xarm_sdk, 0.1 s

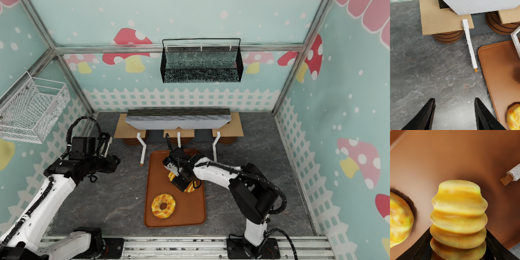R 265 -18 48, 20 25 -95, 82 -57 2, 59. L 296 275 176, 59 -10 -80, -16 -99 0, 53. Camera -119 -75 894, 63 0 -78, 0 -100 0
right.set_servo_cartesian([265.4, -17.6, 48.1, 178.6, -18.3, 55.6])
right.set_gripper_position(537)
left.set_servo_cartesian([296.2, 274.6, 175.7, -179.8, -37.0, -9.4])
left.set_gripper_position(486)

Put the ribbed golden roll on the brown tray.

right.set_servo_cartesian([269.0, -12.4, 35.1, 177.5, -18.5, 55.5])
right.set_gripper_position(498)
left.set_servo_cartesian([298.0, 274.9, 175.7, -179.7, -37.1, -9.2])
left.set_gripper_position(497)
